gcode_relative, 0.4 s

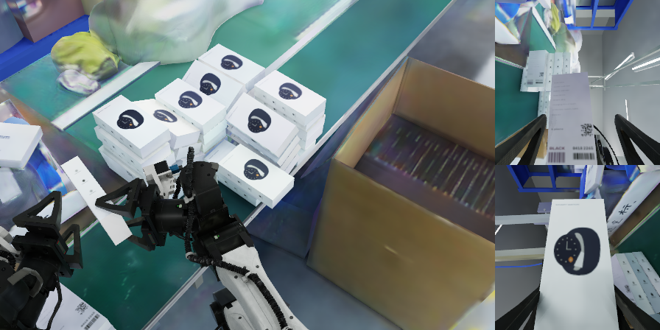R 249 -181 249, 81 58 -9, -8 -4 -100, 79. L 304 -128 262, 53 -85 -3, 2 -2 100, 94. Camera -203 -6 912, 40 -48 -78, -77 -63 -1

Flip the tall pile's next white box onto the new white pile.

T1 G91 G1 X5.8 Y8.9 Z-4.9 A3.2 B0.6 C2.4 S68.5
T2 G91 G1 X0.0 Y0.0 Z0.0 A0.0 B0.0 C0.0 S93.7
